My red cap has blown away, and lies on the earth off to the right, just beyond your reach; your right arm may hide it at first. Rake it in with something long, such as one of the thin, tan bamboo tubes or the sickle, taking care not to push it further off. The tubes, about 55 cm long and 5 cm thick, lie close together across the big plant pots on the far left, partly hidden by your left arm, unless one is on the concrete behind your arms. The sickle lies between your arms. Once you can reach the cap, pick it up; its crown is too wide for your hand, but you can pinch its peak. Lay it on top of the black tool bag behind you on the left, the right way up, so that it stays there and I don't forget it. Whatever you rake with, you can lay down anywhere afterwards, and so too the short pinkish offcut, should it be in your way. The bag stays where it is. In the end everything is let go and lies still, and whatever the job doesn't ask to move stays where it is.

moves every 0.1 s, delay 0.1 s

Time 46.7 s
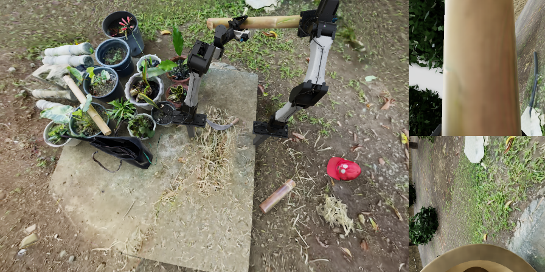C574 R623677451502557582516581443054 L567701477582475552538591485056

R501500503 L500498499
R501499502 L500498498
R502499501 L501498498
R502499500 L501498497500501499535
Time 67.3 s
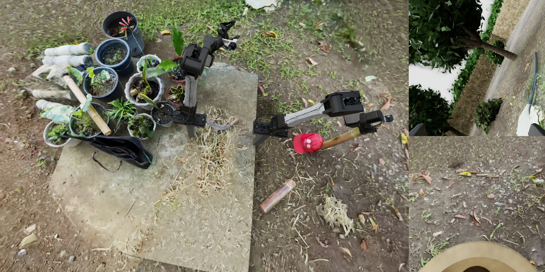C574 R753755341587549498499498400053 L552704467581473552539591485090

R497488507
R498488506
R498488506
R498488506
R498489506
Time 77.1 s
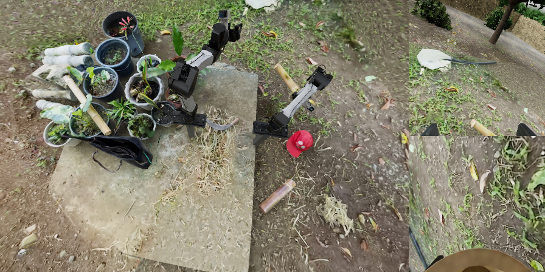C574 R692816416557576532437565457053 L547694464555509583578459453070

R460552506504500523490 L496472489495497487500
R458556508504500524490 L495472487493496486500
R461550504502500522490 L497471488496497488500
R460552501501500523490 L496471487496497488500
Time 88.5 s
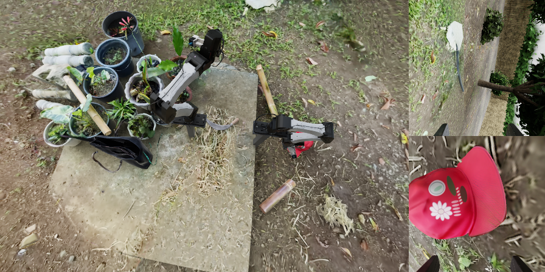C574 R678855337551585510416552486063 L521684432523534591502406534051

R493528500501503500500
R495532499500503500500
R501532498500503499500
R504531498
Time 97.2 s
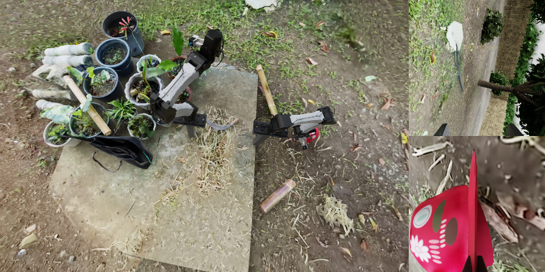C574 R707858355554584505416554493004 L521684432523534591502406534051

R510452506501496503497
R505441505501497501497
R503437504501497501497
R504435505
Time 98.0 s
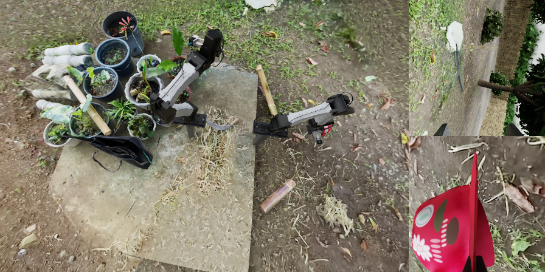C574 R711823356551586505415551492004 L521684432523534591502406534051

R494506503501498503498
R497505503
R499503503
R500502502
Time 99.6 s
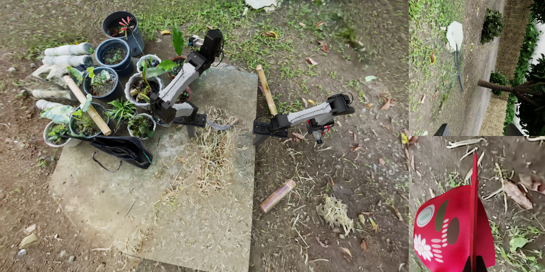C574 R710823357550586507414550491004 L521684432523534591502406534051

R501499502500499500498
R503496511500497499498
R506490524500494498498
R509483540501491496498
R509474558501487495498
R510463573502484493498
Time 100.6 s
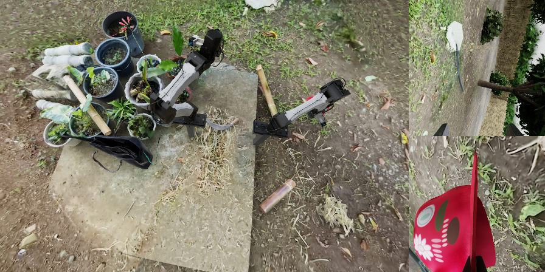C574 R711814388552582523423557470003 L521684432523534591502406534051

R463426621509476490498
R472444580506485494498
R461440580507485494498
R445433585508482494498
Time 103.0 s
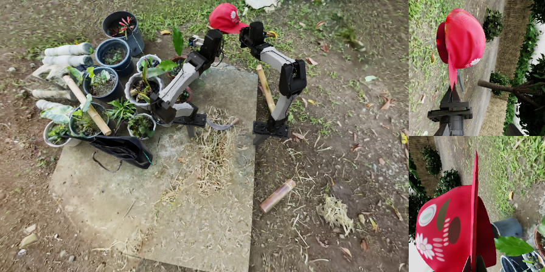C574 R558715472471540587500591458003 L521684432523534591502406534051

R464440468509492508498
R482453479507496506498
R495464488505499505498
R501469493504501504498
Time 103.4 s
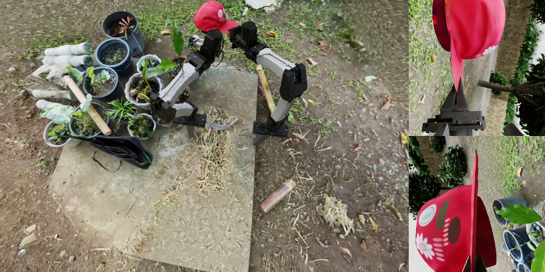C574 R540703462457534584502593463003 L521684432523534591502406534051

R503470494505501505498
R502468495506501505498
R502467495506501505498
R502468495506501505498
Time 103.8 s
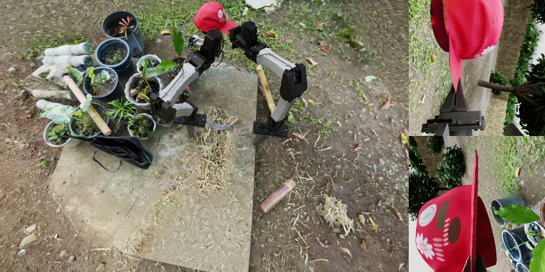C574 R540703462457535583502593462003 L521684432523534591502406534051

R502470495506501505498
R501477497504501504498
R499488499503500502498
R498498501
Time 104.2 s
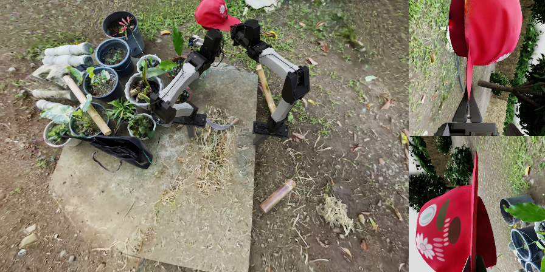C574 R541695460457529585498594467003 L521684432523534591502406534051

R499504501
R499505501
R499505501
R499505501
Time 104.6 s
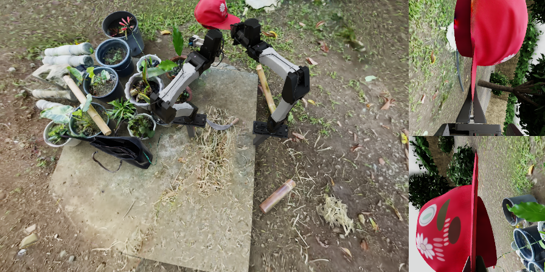C574 R541694460457528586497595468003 L521684432523534591502406534051

R499506501
R499506501
R500506500
R500507500
R500507500
R499506500
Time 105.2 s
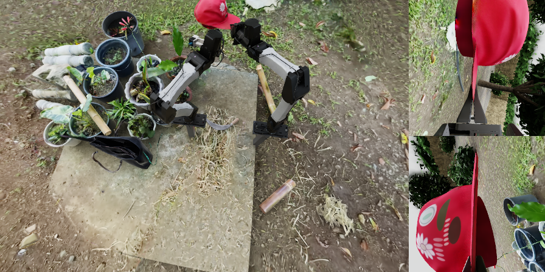C574 R541694460457527586497595468003 L521684432523534591502406534051

R499504501
R499503501
R499503501
R499503501
R499503501
R500502500
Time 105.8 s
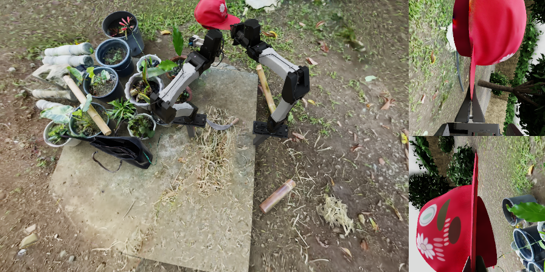C574 R541695460457528586498595468003 L521684432523534591502406534051

hold
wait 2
L504507512501500499495
L508512523502500499495
L513519534502500499490
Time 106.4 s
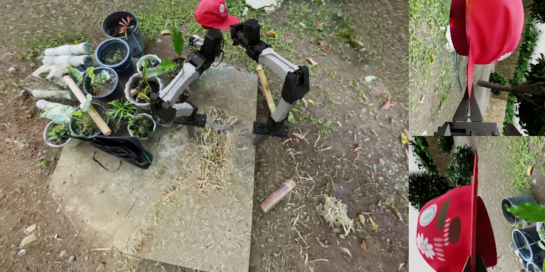C574 R540695461457528586498595468003 L521684433523533592502406534048

L514522540503500499492
L514519538503501499495
L512512533504502498493
L509502527505502498494
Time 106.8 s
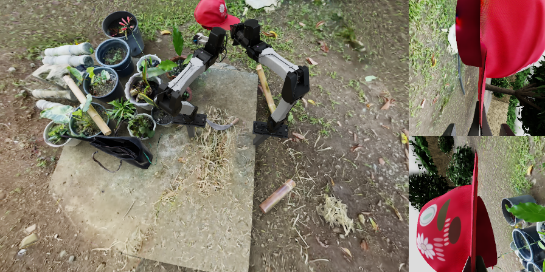C574 R540695461457528586498595468003 L525692444521535591503406535040

L508500523504502498500
L506502520503501499500
L504501515
L503498513503501499500
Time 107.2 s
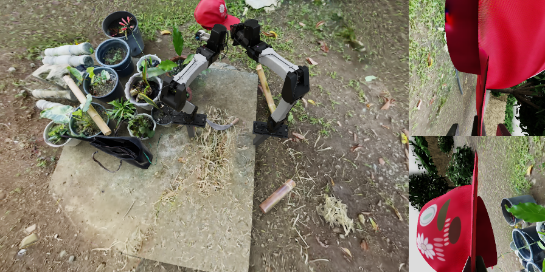C574 R541695461457528586498595468003 L528695452522533592502406533034

L502496512503501499500
L502497512
L502497512
L502496512
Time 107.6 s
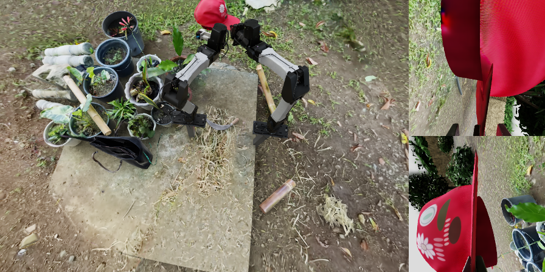C574 R541695461457528586498595468003 L528696455522532592502405533034

L501494510
L501493508502500499466
L500492506502500499466
L500492505502500499486
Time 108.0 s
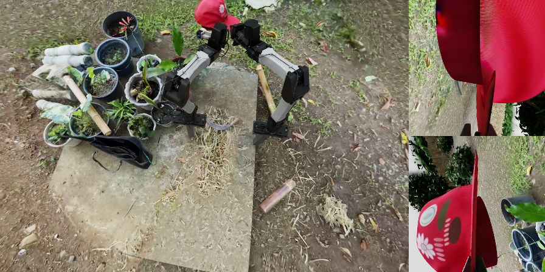C574 R541696460457529586498595467003 L529697457522532592502405533014

R500498500 L500495505
R500498500 L500494505
R500498500 L500494505
R499498500 L499495504
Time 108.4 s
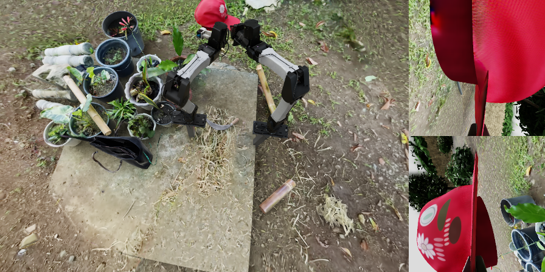C574 R541696461457529586498594467003 L530696457523532592502405532004

R498498499 L499495503
R498498499 L498496502
R498499499 L498496502
R498499499 L498496502
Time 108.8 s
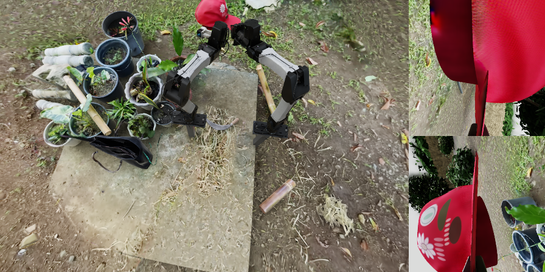C574 R541695461458528586498595468003 L530696458524532592503405532003

R498499499 L498496502
R498499499 L498497502
R498500499 L498497502
R498500499 L498497501
R498500499 L498497501
R498500499 L498497501
R498500499 L498497501
R498500499 L499498501
R498500499 L499498501
R499500498499499500540 L499498501
R499500498499499500540 L499498501
R502499495499500500539
R510498494499503500514 L505502496
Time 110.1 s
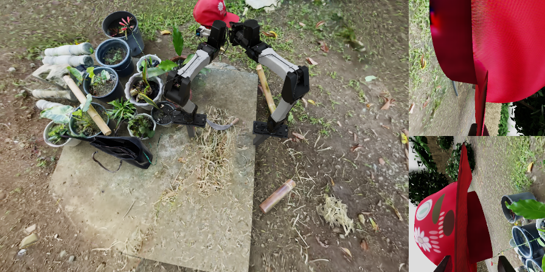C574 R539695460455528585498595468041 L528694459522530593499405531003

R517492485500504500507 L506504495498503502498
R522489475500504499500 L504505496498503502498
R527484465499504499500 L504505496498503502498
R530479460498504498500 L504505496498503502498
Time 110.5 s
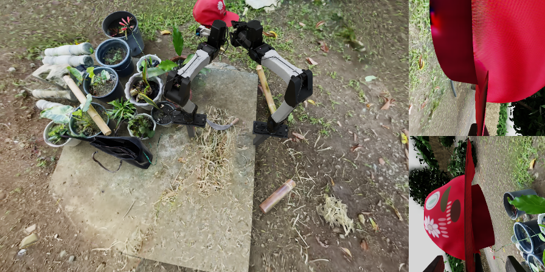C574 R541690454453526584497595469055 L528694459521529593499405530003

R529481465497505497500 L504505496498502502498
R527486471496505496500 L503504497
R520503486495506496500 L501502498
R514513497494506495500
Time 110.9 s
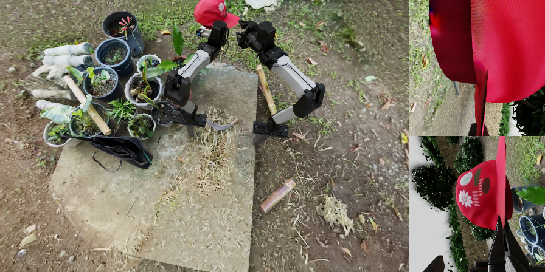C574 R547678441451523584495596472055 L529695458522531592500405531003

R510515504495506496500
R509513505496505496500
R509510506498505497500 L499498500
R509508506498505498500 L499498500
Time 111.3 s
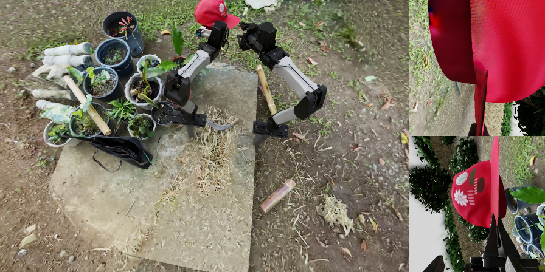C574 R548679439452526584497595469055 L529695458523531592501405532003

R508507506499505498500 L499498500
R506507505499504498500
R504506504499503499500
R502505503 L499498500
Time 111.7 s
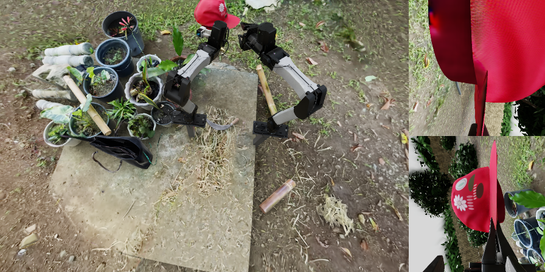C574 R549680440456527585497595469055 L529695458523531592501405532003

R500505502
R499505501
R499504501
R499502500
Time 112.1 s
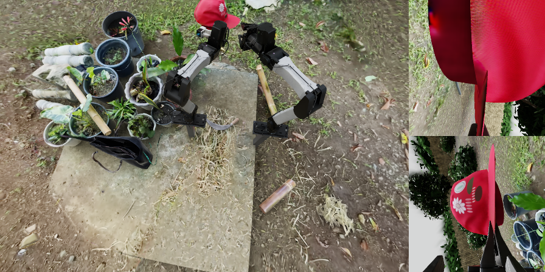C574 R550681441457528586497595468055 L529695458523531592501405532003

R499502500
hold
hold
hold
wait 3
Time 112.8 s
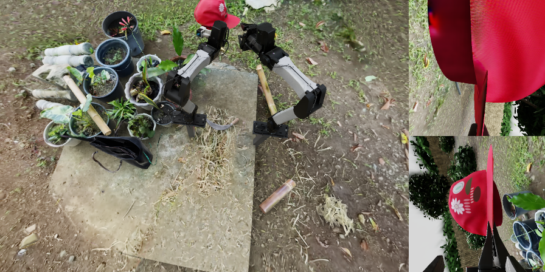C574 R549681441457528586497595468055 L529695458523531592501405532003

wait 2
L497500502
L489501506500496500498
L477502512500492500498
L461504520500487500498
L445506526500481500498
L431509530499477500498
L419512531499473500498
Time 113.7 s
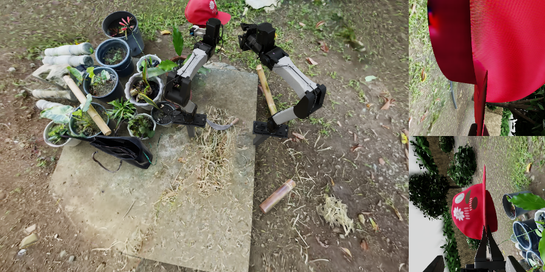C574 R549681441457528586497595468055 L519695462512531594498405531003

L407515529498469500498
L396517523498466499498
L386517514499463499498
L376517503499461499498
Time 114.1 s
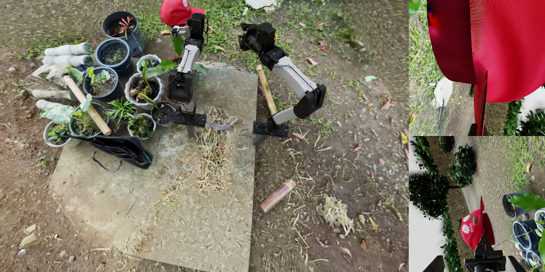C574 R549681441457528586497595468055 L484698470477532592487405530003

L369518490499459499498
L365519476499457499498
L365519461500456500498
L368520445500455500498
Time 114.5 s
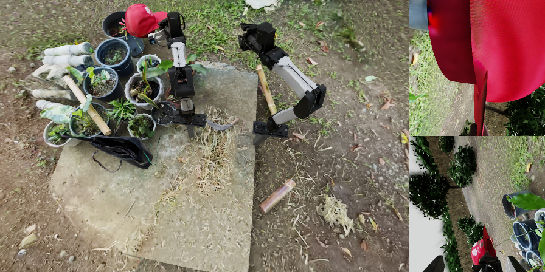C574 R549681441457528586497595468055 L440701465439533572475406522003

L373521430499455500498
L381521416499454500498
L391521404499455500498
L404521395500456500498
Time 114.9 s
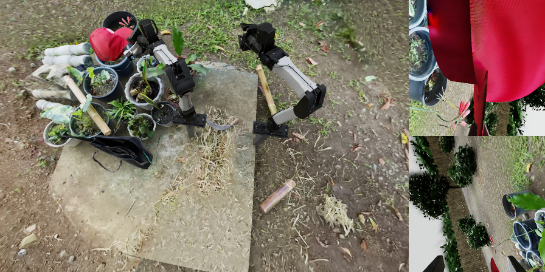C574 R549681441457528586497595468055 L398706440411533533468406508003

L418522388499457500498
L432522385499458500498
L446521385499460500498
L459521387499463500498
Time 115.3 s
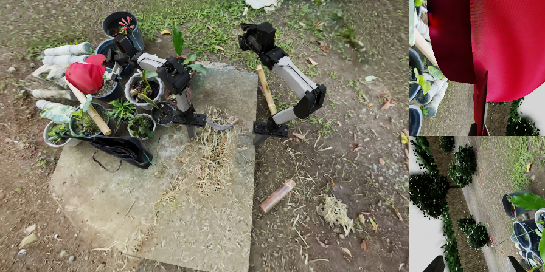C574 R549681441457528586497595468055 L371709402406532488469405493003

L470521392499465499498
L481520400499468499498
L489520412499472499498
L495520424498476498498
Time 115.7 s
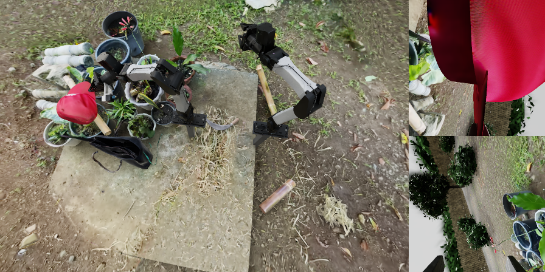C574 R549681441457528586497595468055 L361712366416531454475405483003

L499519438498480498498
L500518453499484498498
L501517470499489498498
L500515484499494498498
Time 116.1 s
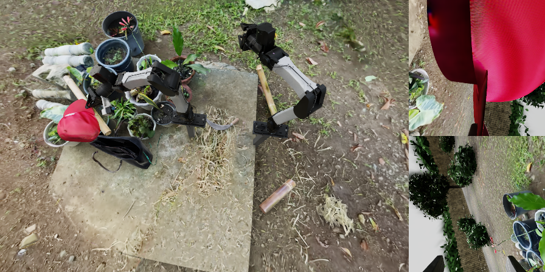C574 R549681441457528586497595468055 L361713346427529438479404479003

L500515493500497497498
L499516496500498497498
L500517496500498496498
L500517496499498496498
